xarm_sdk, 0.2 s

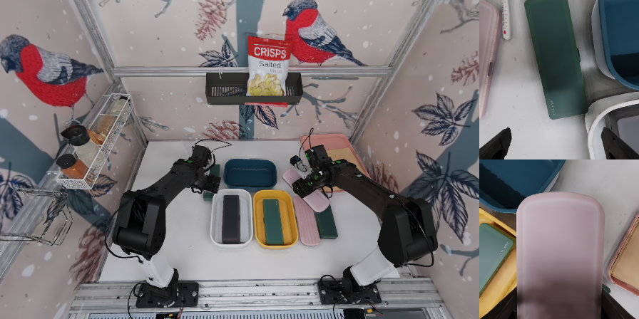R 358 -196 130, 36 12 -92, 54 -84 10, 74. L 381 207 108, 36 -6 -93, -23 -97 -3, 91. Camera -128 74 882, 64 -1 -77, -2 -100 1
right.set_servo_cartesian([358.2, -196.1, 130.4, 173.8, -21.8, 35.1])
right.set_gripper_position(694)
left.set_servo_cartesian([380.6, 206.9, 107.5, -178.3, -21.1, -14.0])
left.set_gripper_position(844)

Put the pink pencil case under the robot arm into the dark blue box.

right.set_servo_cartesian([376.6, -154.7, 134.3, 172.2, -21.7, 48.3])
right.set_gripper_position(313)
left.set_servo_cartesian([399.5, 234.5, 116.2, -179.6, -26.1, -20.0])
left.set_gripper_position(849)
